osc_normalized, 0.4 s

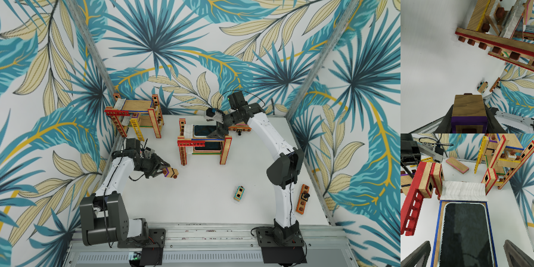R 429 7 259, 10 79 -61, 99 -2 15, 93. L 274 216 144, 24 -69 -69, 40 -57 71, 31. Camera -114 65 896, 62 -2 -78, -1 -100 2

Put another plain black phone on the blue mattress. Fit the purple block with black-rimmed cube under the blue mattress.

[-0.010, 0.171, 0.199, -0.058, -0.340, -0.138, -1.00, 0.002, -0.002, 0.003, 0.000, 0.000, 0.000, 1.00]
